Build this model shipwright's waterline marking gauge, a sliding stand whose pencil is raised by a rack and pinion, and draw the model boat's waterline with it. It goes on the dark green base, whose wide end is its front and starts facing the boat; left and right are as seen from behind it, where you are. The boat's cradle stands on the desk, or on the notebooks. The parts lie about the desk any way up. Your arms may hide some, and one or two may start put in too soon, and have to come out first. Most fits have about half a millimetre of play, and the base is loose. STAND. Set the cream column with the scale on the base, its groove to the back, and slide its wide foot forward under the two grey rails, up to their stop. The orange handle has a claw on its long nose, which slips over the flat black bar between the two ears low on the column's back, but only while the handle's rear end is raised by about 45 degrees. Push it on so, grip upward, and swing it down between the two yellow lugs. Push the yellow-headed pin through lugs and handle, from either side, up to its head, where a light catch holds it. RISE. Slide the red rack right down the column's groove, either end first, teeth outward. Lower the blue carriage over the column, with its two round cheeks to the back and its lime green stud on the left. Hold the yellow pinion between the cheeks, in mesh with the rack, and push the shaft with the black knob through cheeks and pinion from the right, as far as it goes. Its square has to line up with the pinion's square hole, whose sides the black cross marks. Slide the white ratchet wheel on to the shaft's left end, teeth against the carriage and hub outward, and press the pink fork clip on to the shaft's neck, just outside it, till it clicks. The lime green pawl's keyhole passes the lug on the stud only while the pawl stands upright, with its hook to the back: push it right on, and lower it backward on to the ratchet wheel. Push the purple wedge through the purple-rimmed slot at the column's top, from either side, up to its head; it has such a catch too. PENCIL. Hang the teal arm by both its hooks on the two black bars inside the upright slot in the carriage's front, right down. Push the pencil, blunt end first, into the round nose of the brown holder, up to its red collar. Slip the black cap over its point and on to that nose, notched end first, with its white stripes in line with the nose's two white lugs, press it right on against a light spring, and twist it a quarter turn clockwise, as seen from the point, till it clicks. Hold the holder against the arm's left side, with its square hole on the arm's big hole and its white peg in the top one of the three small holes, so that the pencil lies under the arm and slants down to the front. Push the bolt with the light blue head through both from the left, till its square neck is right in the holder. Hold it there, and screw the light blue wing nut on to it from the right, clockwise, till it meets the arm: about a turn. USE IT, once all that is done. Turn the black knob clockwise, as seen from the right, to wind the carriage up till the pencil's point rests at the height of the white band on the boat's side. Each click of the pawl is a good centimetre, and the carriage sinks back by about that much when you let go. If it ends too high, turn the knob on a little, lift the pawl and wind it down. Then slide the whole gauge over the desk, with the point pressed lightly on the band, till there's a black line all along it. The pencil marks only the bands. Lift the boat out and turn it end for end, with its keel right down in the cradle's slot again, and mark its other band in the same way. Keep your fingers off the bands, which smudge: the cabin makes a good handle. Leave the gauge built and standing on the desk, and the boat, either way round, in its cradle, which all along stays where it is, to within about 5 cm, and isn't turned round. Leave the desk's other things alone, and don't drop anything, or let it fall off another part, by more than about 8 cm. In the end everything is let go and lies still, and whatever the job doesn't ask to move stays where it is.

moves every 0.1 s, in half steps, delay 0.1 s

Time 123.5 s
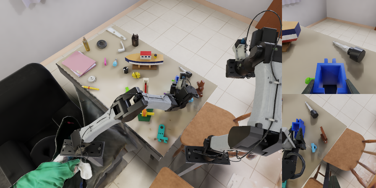C558 R591643360502589546600501495000 L551702394510528595599505488040

L474390496505494495490
R477508519500490498500 L468374496510492489490
R454514538502482498500 L456368494512490489490
R435522550502476500500 L447364493511486493490
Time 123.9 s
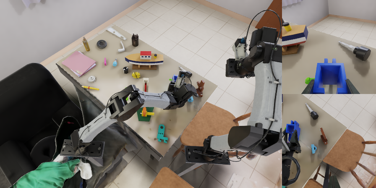C558 R589643364500587549600500499000 L546695392508529595599509489040

R449526533498482500500 L458380496509488493490
R446532525494484499500 L454382496511488491490
R438538526494482499500 L445386492511488493490
R425544532494478499500 L433384489509486495490
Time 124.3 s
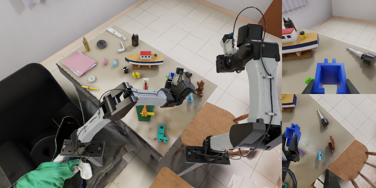C558 R580644371495586552599500511000 L539687390503529596599513492040

R447540519492484499500 L450392493509488493490
R444540512492484499500 L448388493512488489490
R436538513496482499500 L439394492511486491490
R419544517496478499500 L425396486511486495490
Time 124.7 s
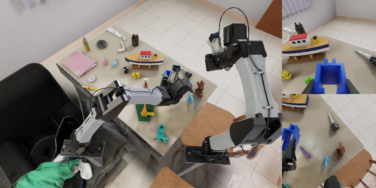C558 R570647376489585552598499522000 L531679387499528596598518496040

R442542508492486499500 L443402492511488491490
R441542504492486497500 L441400490512488489490
R433540505494484497500 L433406487511488493490
R417544505494480497500 L424404483511486495490
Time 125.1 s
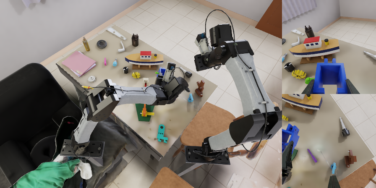C558 R558650379483584552595499532000 L523673385496527596598520499040

R439544500492486497500 L441410490511488491490
R440544494492486497500 L450404483510492487490
R434542493494484497500 L451406473508496485490
R417546490496480497500 L448400465506498483490
